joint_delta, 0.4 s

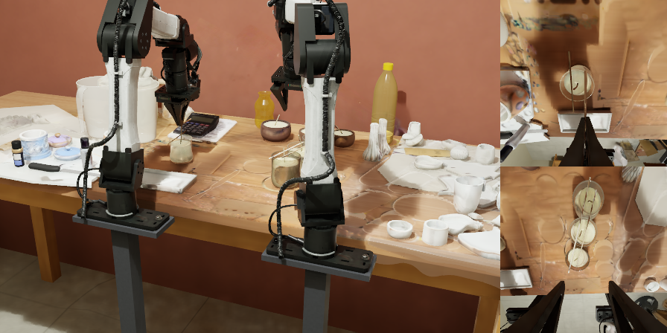R joints 27 99 98 -78 7 29, 322 -75 204, 22 -2 -97, -5 -100 1, 60. L joints 5 101 83 -67 0 4, 341 252 124, 8 0 -100, 2 -100 0, 2. Camera -957 -442 602, 86 33 -38, 36 -93 0

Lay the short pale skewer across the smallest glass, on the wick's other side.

R500500500500500500499 L501503464548498501498
